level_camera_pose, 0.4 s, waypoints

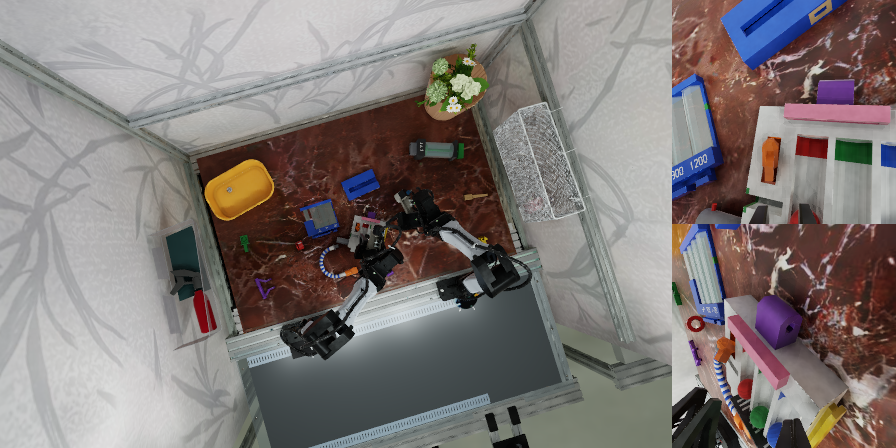R 197 1327 69, -76 64 -8, 64 77 6, 0. L 102 1305 19, -18 71 68, 94 32 -8, 14. Camera 1378, 0 100 5, 100 0 0
R549832267424564492564577506000 L525826255482571568594532492014

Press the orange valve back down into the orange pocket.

L524827255478569569593536494014
